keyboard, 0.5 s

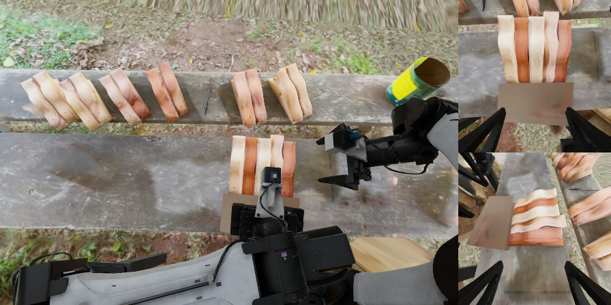R 217 516 171, -74 67 6, 9 0 100, 93. L 70 514 57, 4 86 50, 100 0 -9, 91. Camera 630, -1 94 35, 100 1 0

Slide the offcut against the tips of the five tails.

L> f1 s1
